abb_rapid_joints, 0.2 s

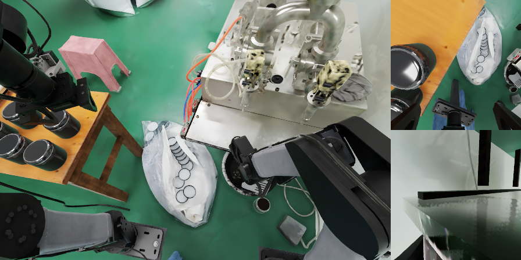R joints 31 112 40 -18 71 -90, 294 -234 16, 48 -81 -33, 86 51 -1, 62. L joints 26 87 99 -93 1 -2, 244 349 249, 12 6 -99, 47 -88 1, 91. Camera 51 -1 582, 47 15 -87, 16 -98 -8
T_ROB_R: MoveAbsJ [30.9,112.2,40.3,-17.8,71.3,-90.2], vmax, fine, tool0;
T_ROB_R: g_MoveTo 61.9;
T_ROB_L: MoveAbsJ [25.7,87.3,99.1,-93.4,0.8,-2.1], vmax, fine, tool0;
T_ROB_L: g_MoveTo 90.5;

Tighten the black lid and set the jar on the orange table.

T_ROB_R: MoveAbsJ [35.7,111.8,44.5,-33.7,70.9,-78.4], vmax, fine, tool0;
T_ROB_R: g_MoveTo 45.9;
T_ROB_L: MoveAbsJ [16.9,83.5,92.8,-93.1,0.1,-19.0], vmax, fine, tool0;
T_ROB_L: g_MoveTo 92.0;
